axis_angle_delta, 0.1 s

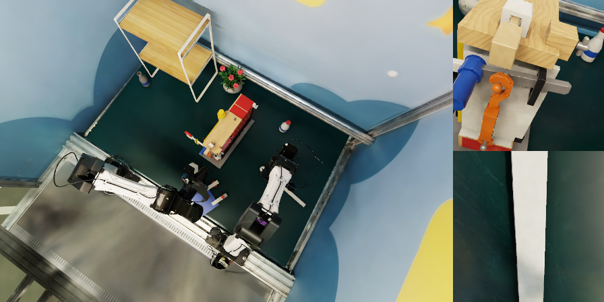R 382 -299 38, 1 0 -100, -98 19 -1, 37. L 225 -57 168, 95 -3 -30, 6 -96 28, 14. Camera 183 -180 1007, 18 11 -98, 53 -84 1

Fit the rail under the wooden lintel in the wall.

right position: 0.2 0.2 -1.2; rotation: -0.29 -0.31 0.91 1.7; gripper: 3.8
left position: 0.0 0.0 0.0; rotation: -0.64 0.59 0.50 0.1; gripper: 1.4
